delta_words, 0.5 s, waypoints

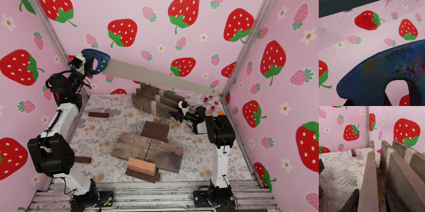R 85 737 603, -90 -1 43, 43 -1 90, 41. L -326 353 617, 44 -45 78, 84 51 -18, 28. Camera 871, 0 75 66, 100 0 0

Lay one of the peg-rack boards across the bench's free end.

R left 8 down 5 away 2 tipnear 2 tipright 1 close 41 L right 0 tipaway 0 close 28
